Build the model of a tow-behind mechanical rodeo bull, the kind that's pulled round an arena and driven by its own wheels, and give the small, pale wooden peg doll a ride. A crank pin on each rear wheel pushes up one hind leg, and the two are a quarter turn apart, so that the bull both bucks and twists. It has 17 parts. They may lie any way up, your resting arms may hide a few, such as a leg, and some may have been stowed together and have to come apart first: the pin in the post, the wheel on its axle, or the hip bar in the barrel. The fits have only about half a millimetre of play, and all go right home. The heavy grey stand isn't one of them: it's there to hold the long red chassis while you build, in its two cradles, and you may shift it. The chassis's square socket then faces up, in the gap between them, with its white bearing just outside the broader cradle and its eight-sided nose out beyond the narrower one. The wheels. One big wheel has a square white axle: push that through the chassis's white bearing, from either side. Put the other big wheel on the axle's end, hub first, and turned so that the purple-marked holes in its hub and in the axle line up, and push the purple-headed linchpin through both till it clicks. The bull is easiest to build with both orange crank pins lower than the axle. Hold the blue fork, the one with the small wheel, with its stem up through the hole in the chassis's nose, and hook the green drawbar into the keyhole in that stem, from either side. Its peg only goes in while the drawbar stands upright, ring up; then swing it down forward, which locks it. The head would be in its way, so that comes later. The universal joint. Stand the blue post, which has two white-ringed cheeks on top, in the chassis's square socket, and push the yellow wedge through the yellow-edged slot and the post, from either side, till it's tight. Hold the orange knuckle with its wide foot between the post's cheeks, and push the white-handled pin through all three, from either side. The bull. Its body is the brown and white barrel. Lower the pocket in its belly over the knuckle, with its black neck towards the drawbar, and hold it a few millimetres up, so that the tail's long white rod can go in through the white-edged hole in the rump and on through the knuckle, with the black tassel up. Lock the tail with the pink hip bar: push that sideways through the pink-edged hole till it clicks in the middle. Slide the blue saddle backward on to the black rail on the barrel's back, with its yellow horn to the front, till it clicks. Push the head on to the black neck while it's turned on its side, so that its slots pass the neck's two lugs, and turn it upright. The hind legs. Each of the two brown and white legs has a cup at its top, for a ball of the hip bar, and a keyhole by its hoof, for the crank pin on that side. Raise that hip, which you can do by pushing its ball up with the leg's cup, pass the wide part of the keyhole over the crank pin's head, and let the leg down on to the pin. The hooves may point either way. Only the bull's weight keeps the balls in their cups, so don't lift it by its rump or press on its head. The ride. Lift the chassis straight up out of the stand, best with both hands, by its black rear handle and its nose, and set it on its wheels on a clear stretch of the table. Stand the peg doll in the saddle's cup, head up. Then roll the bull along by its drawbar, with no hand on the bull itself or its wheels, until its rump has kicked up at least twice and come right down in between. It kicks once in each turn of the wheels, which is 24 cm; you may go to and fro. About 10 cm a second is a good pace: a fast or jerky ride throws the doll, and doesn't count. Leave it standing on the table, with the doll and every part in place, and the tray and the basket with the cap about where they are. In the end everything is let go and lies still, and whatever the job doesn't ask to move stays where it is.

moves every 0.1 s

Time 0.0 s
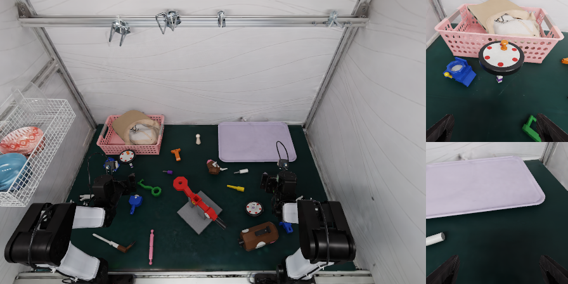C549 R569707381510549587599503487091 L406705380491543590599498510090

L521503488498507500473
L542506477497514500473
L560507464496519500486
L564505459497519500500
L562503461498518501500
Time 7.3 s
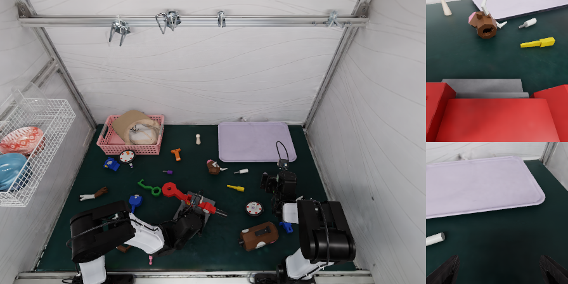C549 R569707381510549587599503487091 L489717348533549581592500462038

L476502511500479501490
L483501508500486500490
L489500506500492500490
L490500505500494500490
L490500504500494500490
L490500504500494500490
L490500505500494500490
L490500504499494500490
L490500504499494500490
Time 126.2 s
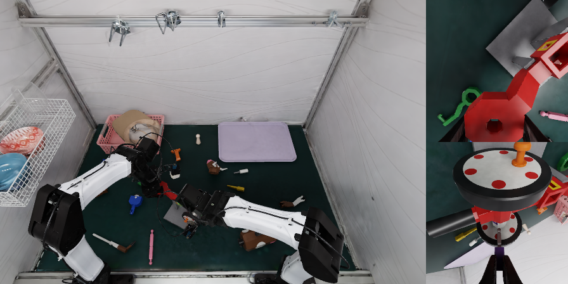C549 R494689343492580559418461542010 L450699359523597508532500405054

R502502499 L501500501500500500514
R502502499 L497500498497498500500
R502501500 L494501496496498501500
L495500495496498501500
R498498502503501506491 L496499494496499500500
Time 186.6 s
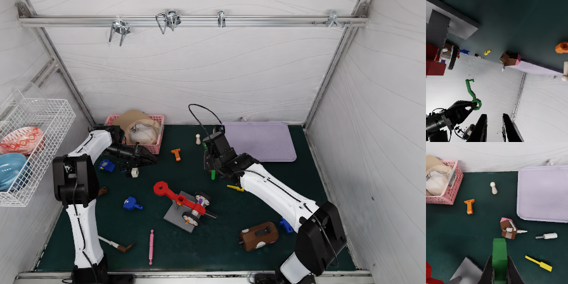C549 R505666378482567572598512514012 L445688386590544496491527596025

R555473464492480480490 L495487468499501503540
R548470469493481483490 L492480451500501503539
R542466474495483487490 L490478438500500504519
R523467489502492496490 L485482428501502505510
R508471501507501504490 L482486424502504505500
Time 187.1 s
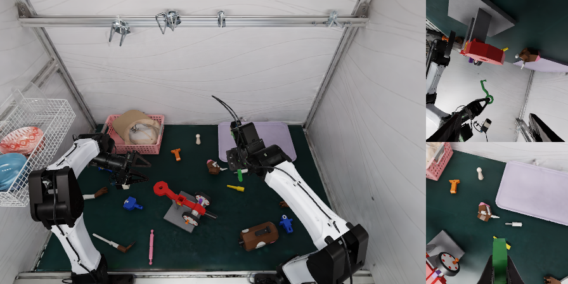C549 R522658372484574565596497526012 L442678364590544497491525597074

R498480502506501505490 L481501452518516512500
R497484501504500504490 L482515479532528519500
R498485499504500503490 L488519494535532519500
R498485499503500503490 L492517496531530517500
R499485499503500503490 L493516492526529516500
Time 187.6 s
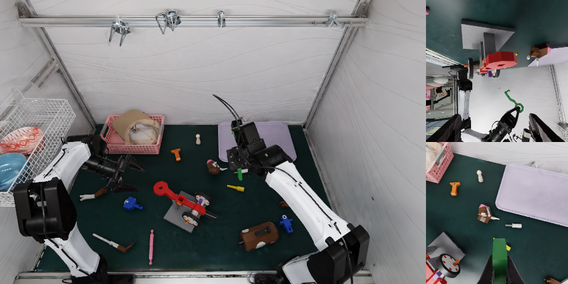C549 R522657372484574566597498526012 L438677357581559493516489598074

R499485499503500503490 L492514491525528515500
R498485499504500503490 L490511491526529515500
R498486499503500502490 L489509492526530515500
R499489499503500502490 L489506492527531515500
R500490498 L488506493527532515500
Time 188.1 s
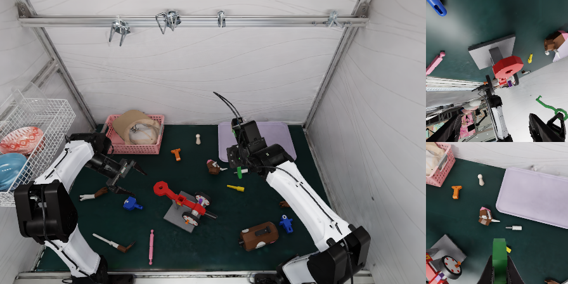C549 R522655373483572567597499526012 L436680354570570489547467582074

R500495497 L488506494526532514500
R500498498 L487506495525533514500
L487507497525534514500
R499503500 L487506498525534514500
R499503500 L487506498524535514500
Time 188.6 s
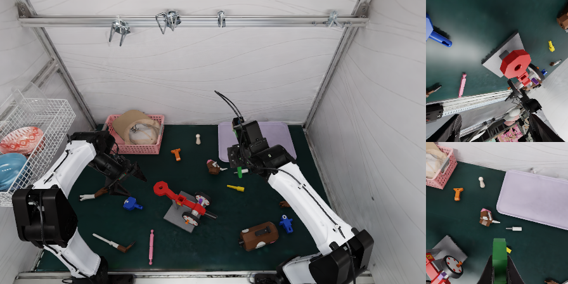C549 R522653372482571568597499526012 L434681351555582487578454542074

R500503500 L487505499523535514500
R500503501 L489505501517526512500
R500503501 L490504503512516509500
R500502501 L491503505508509507500
R500502501 L492502505506505506500
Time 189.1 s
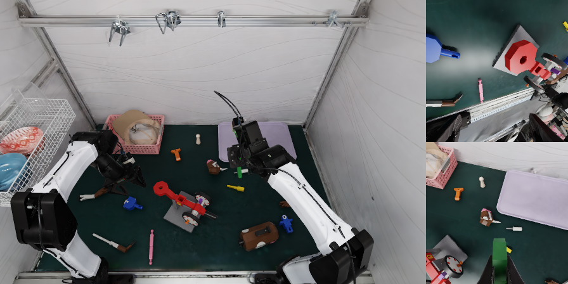C549 R522653372482571568597499526012 L433682350547587486588455515074

R500502501 L493502505505503505500
R500502501 L494502505504502504500
R500502501 L495501505504502503500
R500502501 L497501505503501502500
R500502501 L498500504
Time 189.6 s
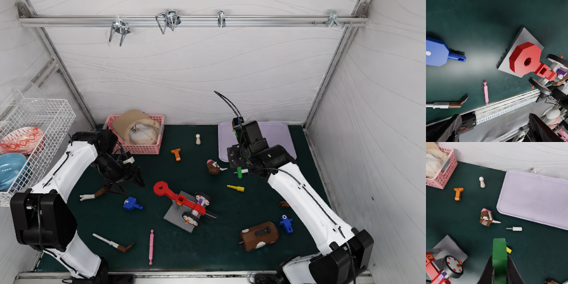C549 R522653372482571568597499526012 L431682351543590488590458511074

R500502501 L499500502
R500502501 L500499501
R500502501
R500502501
R500502501
L499500498504510503500
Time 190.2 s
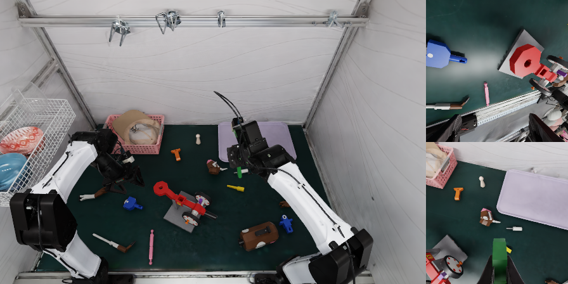C549 R522653372482571568597499526012 L431682351542590489591459510074

L498501497509520506500
L496502495513528508500
L495502495514532509500
L493503495514534510500
L492506494512536511500
